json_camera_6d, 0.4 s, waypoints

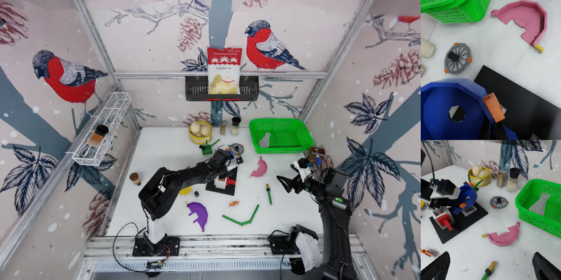R 342 146 761, -54 -33 77, 81 -45 38, 93. L 102 147 935, 49 5 87, 34 91 -24, 5. Camera 901, 1 -65 -76
{"right": {"position": [0.342, 0.146, 0.761], "rotation": [-0.220, -0.831, -0.511, 0.813, -0.446, 0.375], "gripper": 0.093}, "left": {"position": [0.102, 0.147, 0.935], "rotation": [0.799, -0.418, -0.432, 0.342, 0.907, -0.244], "gripper": 0.005}}

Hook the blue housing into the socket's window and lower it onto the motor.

{"right": {"position": [0.342, 0.146, 0.761], "rotation": [-0.220, -0.831, -0.511, 0.812, -0.446, 0.376], "gripper": 0.093}, "left": {"position": [0.099, 0.149, 0.933], "rotation": [0.804, -0.425, -0.416, 0.346, 0.903, -0.253], "gripper": 0.000}}
